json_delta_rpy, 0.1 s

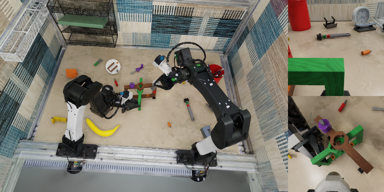R 303 -83 233, 20 65 -73, 81 -53 -26, 36. L 259 10 68, 0 -100 -9, -100 0 0, 14. Camera -184 -28 946, 49 1 -87, 6 -100 2

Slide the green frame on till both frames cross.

{"right": {"grip": 0.00}, "left": {"position": {"x": 0.4, "y": 0.5, "z": 0.3}, "rotation": {"roll": -0.2, "pitch": -0.2, "yaw": -0.1}, "grip": 0.00}}
